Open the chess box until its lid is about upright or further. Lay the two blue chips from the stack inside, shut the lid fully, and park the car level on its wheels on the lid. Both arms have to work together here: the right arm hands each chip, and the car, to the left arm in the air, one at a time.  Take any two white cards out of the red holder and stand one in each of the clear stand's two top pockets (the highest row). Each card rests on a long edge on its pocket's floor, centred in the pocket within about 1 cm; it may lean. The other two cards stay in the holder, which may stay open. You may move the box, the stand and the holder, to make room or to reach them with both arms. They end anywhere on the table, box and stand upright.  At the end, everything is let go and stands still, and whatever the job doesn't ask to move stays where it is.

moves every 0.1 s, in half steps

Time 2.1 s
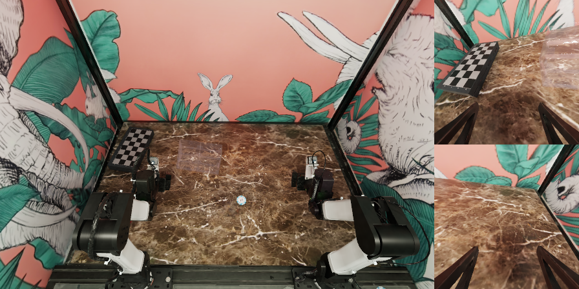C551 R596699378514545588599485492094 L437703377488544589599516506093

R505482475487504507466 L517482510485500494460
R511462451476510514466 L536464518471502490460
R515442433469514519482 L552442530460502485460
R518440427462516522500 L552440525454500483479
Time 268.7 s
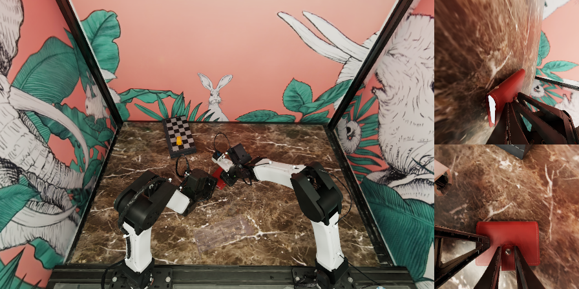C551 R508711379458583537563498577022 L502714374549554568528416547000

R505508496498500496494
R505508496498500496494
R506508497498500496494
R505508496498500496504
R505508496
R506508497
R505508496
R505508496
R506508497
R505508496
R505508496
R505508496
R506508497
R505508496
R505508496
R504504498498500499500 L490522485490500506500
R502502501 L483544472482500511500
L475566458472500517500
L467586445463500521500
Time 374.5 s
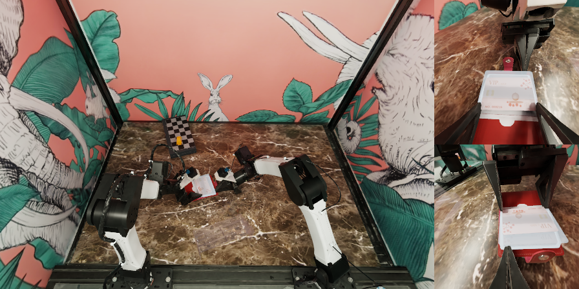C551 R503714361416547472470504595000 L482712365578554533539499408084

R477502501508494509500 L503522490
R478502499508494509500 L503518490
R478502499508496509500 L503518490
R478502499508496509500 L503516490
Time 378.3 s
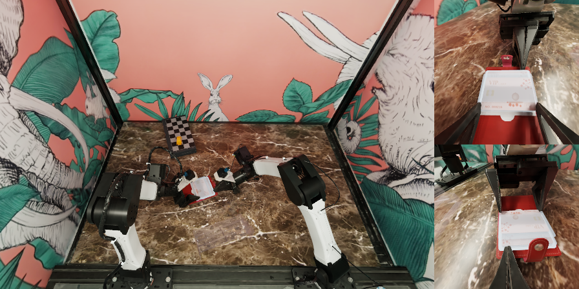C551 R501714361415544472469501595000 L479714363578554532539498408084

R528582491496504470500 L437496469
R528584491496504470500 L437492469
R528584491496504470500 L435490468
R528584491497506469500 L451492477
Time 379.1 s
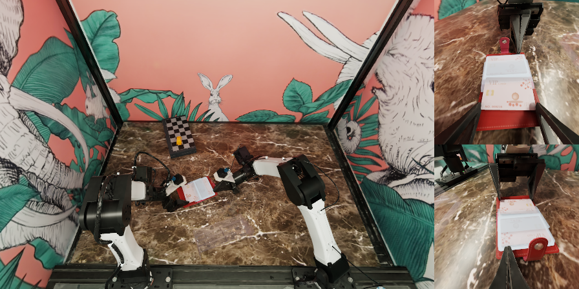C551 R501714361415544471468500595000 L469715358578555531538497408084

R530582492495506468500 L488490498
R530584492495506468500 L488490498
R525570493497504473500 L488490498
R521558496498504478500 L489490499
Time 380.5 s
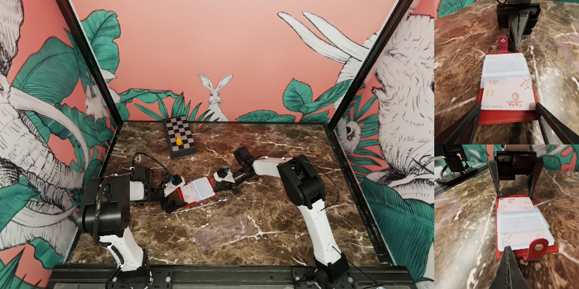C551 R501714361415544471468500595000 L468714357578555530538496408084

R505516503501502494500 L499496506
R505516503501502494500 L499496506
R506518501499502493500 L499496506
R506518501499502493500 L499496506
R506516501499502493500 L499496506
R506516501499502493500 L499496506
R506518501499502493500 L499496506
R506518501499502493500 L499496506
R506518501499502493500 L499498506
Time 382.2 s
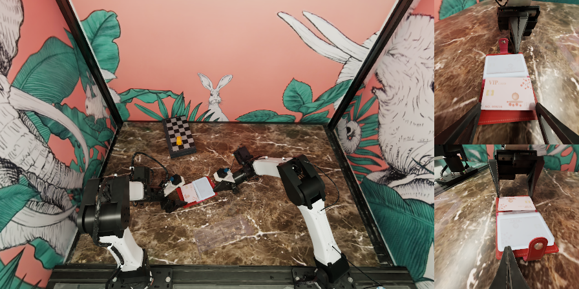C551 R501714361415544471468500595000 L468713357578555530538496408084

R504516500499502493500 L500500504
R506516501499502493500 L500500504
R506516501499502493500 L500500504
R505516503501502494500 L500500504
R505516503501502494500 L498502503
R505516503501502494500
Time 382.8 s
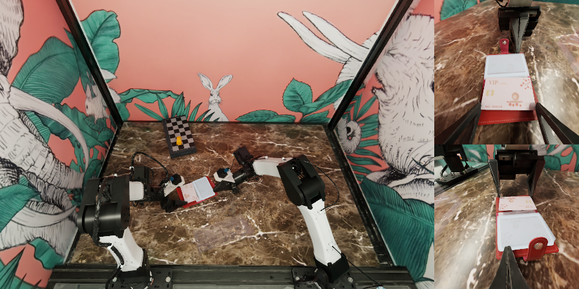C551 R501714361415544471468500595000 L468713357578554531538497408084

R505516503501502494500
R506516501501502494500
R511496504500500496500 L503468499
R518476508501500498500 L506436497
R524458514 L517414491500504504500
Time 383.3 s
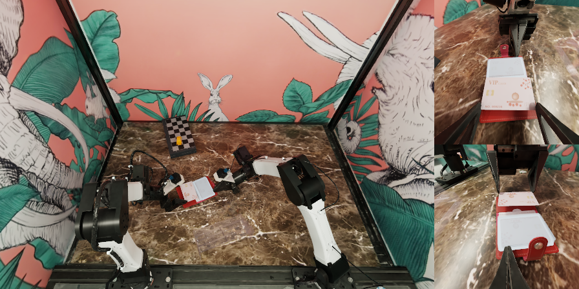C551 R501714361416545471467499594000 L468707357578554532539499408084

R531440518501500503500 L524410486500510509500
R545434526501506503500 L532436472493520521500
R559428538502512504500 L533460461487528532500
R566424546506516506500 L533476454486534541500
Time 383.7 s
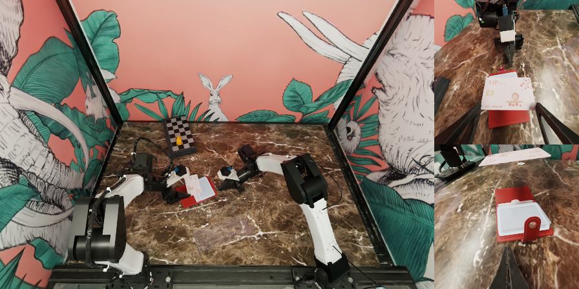C551 R507715363418550472470503595000 L473695357578556528531504405084

R566418546509516508500 L531480449489536544500
R562414544511516509500 L529480445491538548500
R558412544513516510500 L528478447493538549500
R536414534512510511500 L524474449495538550500
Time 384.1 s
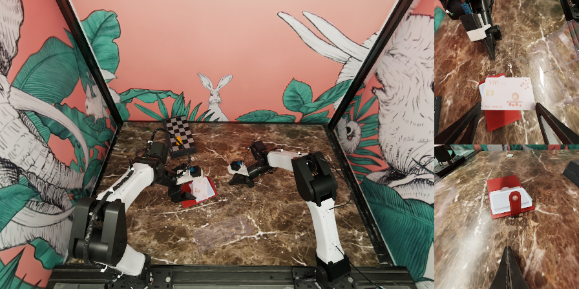C551 R519713370418555482481504598000 L482687351569572510508507401084

R515418522513504514500 L521476450495538550500
R500422512512500516500 L520480449495538550500
R492420509511498518500 L517486450494538552500
R491420508510498519500 L515494449493538553500
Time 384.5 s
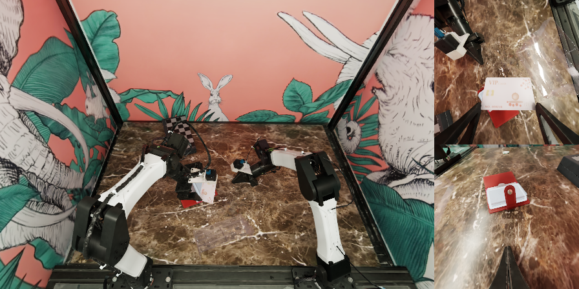C551 R521714371419557484484505599000 L490680346555584500486510401084

R491418508512498520500 L515494449493538553500
R491418508512498520500 L514496451496538553500
R491418508512498520500 L513498452501538551500
R491418508512498520500 L512500454508538546500
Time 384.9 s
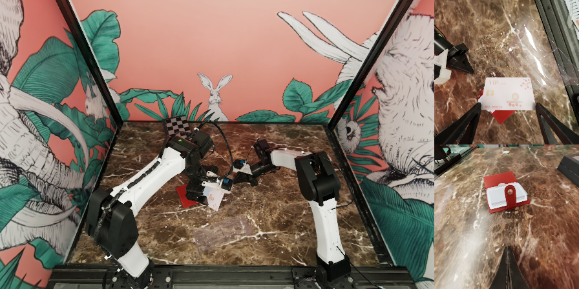C551 R521714371419557484484505599000 L498677340539592493467507406084

R491418508512498520500 L511502456515540543500
R491418508512498520500 L513502461519542540500
R491424508510498519500 L517502466521542540500
R491440504506498517500 L519506470524542539500
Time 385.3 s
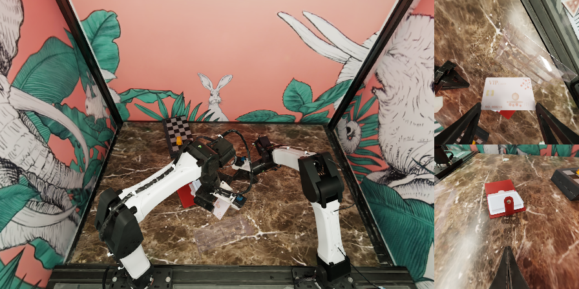C551 R521707372417555486483500599000 L505675331523597496445509417084

R491464500502498513500 L519508470527542538500
R494480499499498511500 L519508470527542538500
R496482500500498509500 L522506473528542536500
R496482500500498509500 L523504476528542536500
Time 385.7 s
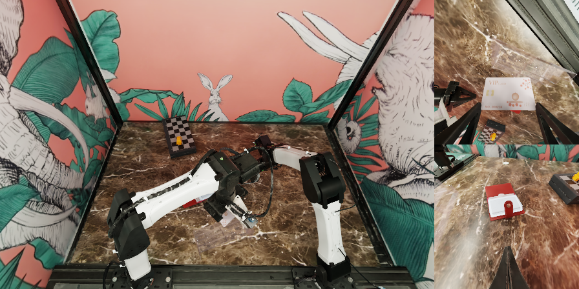C551 R520706372417554486483499599000 L513676324511599504427511433084

R494482499500498509500 L523504476530544536500
R494482499500498509500 L523502476530544536500
R496482500500498509500 L521502480530542536500
R496482500500498509500 L509502492524530530500
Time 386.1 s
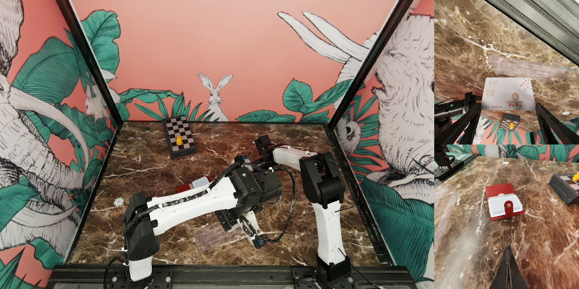C551 R520706372417554486483499599000 L520676317503599515413510452084

R496482500500498509500 L501504494524524530500
R494482499500498509500 L497504494524520527500
R496482500500498509500 L499504493525518525500
R496484500498498508500 L498504495519514522500
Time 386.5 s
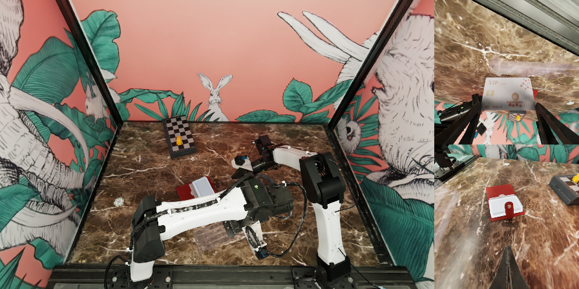C551 R520705372416553486482499598000 L523676313498597523408507461084

R496484500499500506500 L494504499520508521500
R495486502499500506500 L491504500521504519500
R495486502501500507500 L490504497523502520500
R496486502501500507500 L492506493523500520500
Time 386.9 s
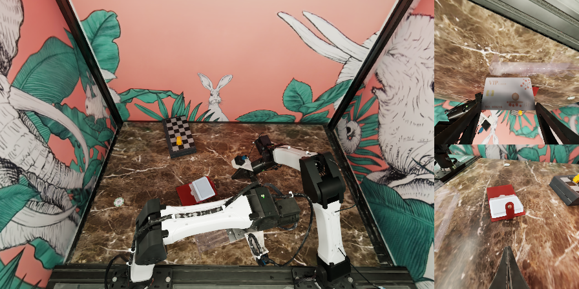C551 R520705371416553486482499598000 L524677311495595529407506464084

R496486502501500507500 L493508496523498520500
R497486501 L492506502521498516500
R496486500 L489500507517498514500
R496486500 L487498511514500512500
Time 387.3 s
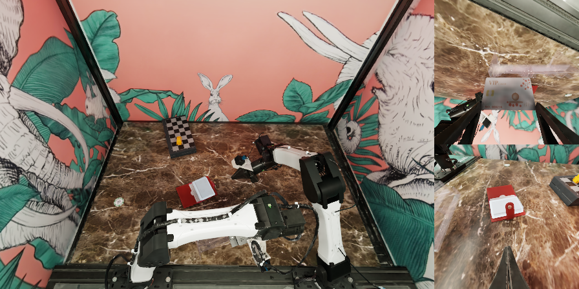C551 R520705371416552485482499598000 L525678310493594534407506464084

R497488501 L486498513511500513500
R497488501 L488500509509502512500
R497488501 L488500509509502512500
R496486500 L488500509509502512500
R497488501 L488500509509502512500
R497488501 L488500509509502512500
R497488501 L488500509509502512500
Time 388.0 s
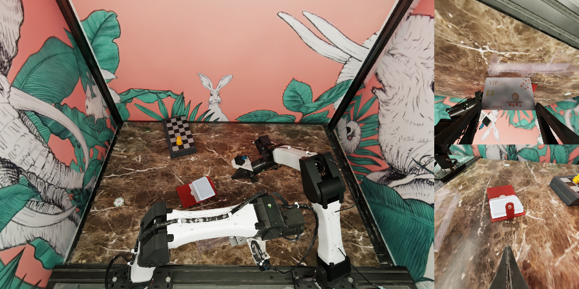C551 R520705371416552485482499598000 L524677310491593536407505464084

R496488500 L489500507507500511500
R496488500 L494500503505500507500
R497488501
R497490501
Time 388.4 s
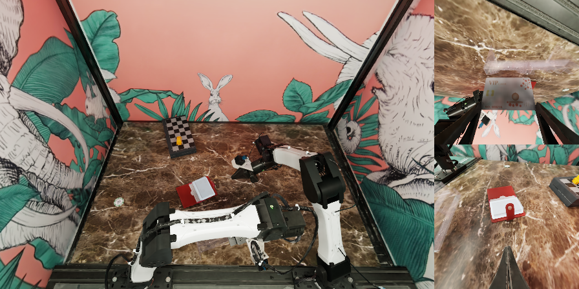C551 R520705371416552485482499598000 L523678311488592538407503464084

R497490501
R497490501
R497490501
R497490501
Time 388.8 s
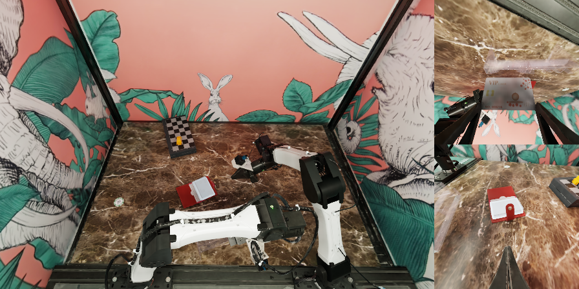C551 R520705371415551485482499598000 L523677311488592538407503464084

R499490502
R499492502
R499496502
hold
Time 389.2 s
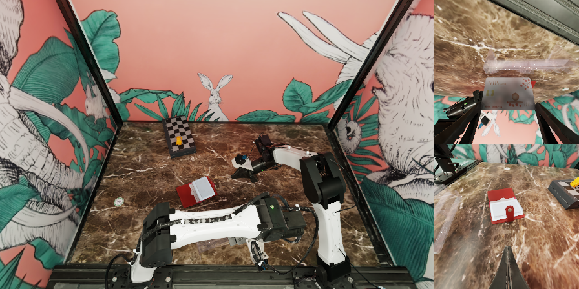C551 R520704371415550485482498598000 L523677311488592538407503464084

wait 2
L499512502506500501500
L497522501510500503500
L497524501511500504500
L500526500510500503500
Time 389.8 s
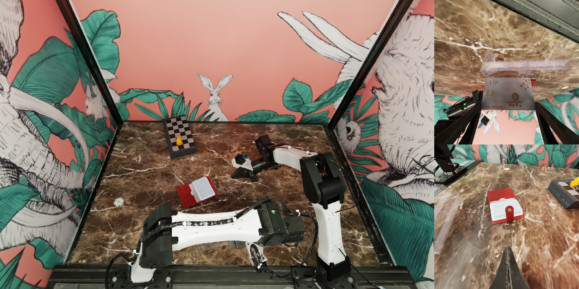C551 R520704371415550485482499598000 L522679310486590542406502465084

L503524502511500501500
L503526502509500500500
L502528501510498503500
L502528501511498501500
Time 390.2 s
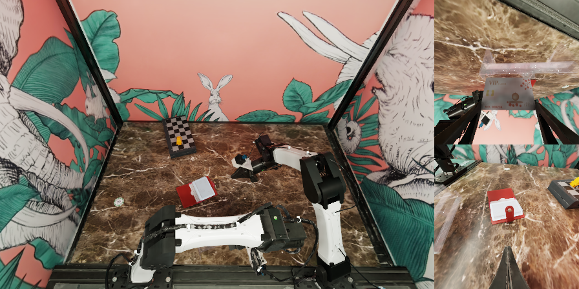C551 R520704371415550485482499598000 L523682310485588545406502465084

L502528501511498501500
L501522503506500501500
L502514504
L502510505
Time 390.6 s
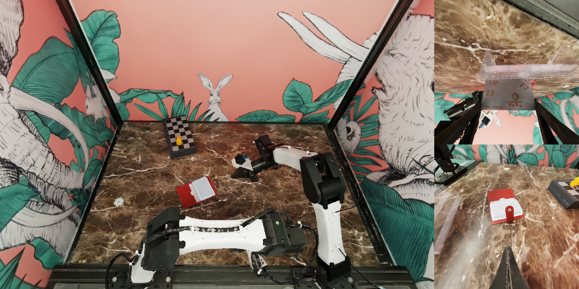C551 R520704371415550485482499598000 L523684309484586548406502465084

L500510504
L498510503
L498510503
L498510503
L498510503
L498510503
L498510503
L498508503
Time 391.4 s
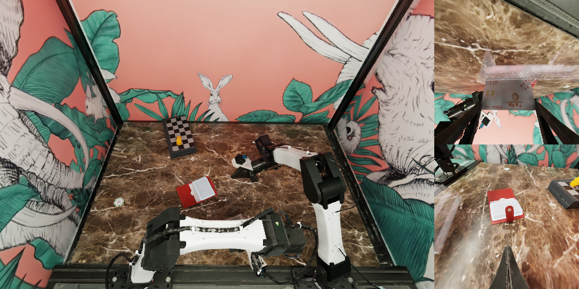C551 R520704371415550485482499598000 L523685310484586548406502465084

L499504502
hold
hold
hold
L500506500506498501500
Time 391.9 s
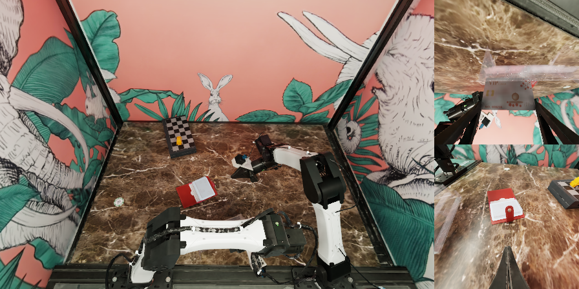C551 R520704371415550485482499598000 L523685310484586549406503465084

L500512500510500503500
L500512500508500502500
L501514498510500503500
L504514498511500501500
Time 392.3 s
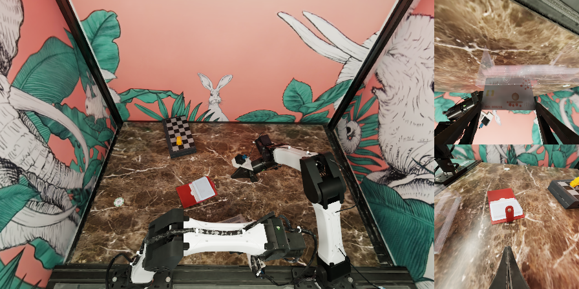C551 R520704371415550485482499598000 L523687310483584551406502465084

L504512498511500501500
L501514498511500504500
L501514498512498502500
L500510500510498503500
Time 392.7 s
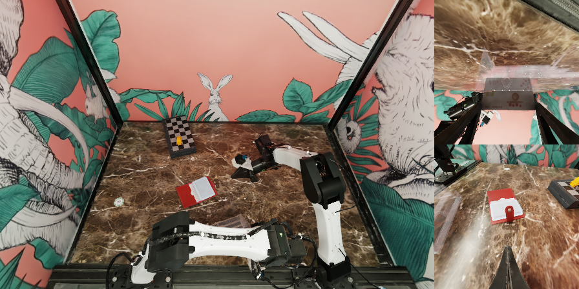C551 R520704371415550485482499598000 L523689309481580556406503465084

L500506500506500501500
L500504500
hold
L498504499
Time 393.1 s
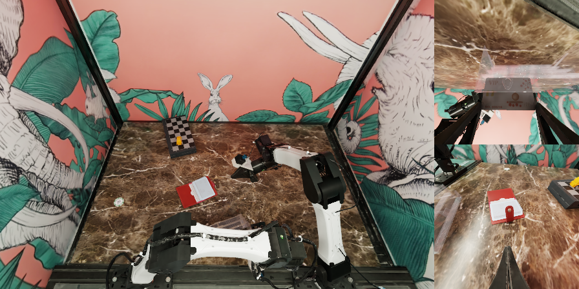C551 R520704371415550485482499598000 L523689309481579558406503465084

L499504497
L499504497
L499504497
L499504497
L499504497
L499504497
L499504497
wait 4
L499502497499500502514
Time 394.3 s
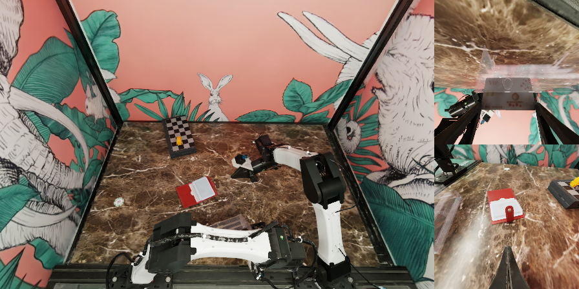C551 R520704371415550485482499598000 L523690309481579559406504465086

L499502497499500502509
L498500499499500502506
L500494500
L500492500
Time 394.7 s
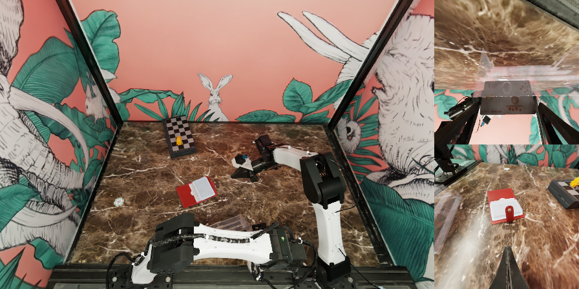C551 R520704371415550485482499598000 L523691309480579558406502465092

L500492500
L500492500
L500492500
L499466502486498492500
L499442502475498488500
L496422507466496483500
L488408516462490478500
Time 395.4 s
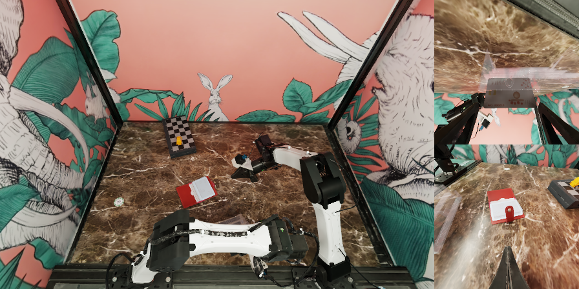C551 R520704371415550485482499598000 L524689309481584551407502464092

L472422521466480479500
L464442519470470481500
L458462518473462483500
L460468519476458482500
